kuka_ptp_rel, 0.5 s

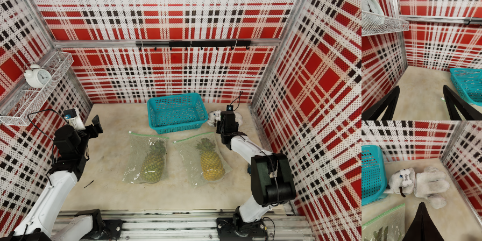R joints 8 93 57 0 21 7, 459 -306 152, 79 -26 -56, -24 -96 10, 0. L joints 6 58 41 10 -4 -4, 371 355 302, 98 17 -14, 18 -98 6, 87. Camera -110 -48 869, 64 -1 -77, -1 -100 0

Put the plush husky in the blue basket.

R: PTP_REL {A1 0.41, A2 9.83, A3 16.08, A4 -15.86, A5 -0.13, A6 3.43}
L: PTP_REL {A1 2.58, A2 2.10, A3 14.31, A4 -13.20, A5 1.89, A6 0.67}
L: GRIP(85.6)
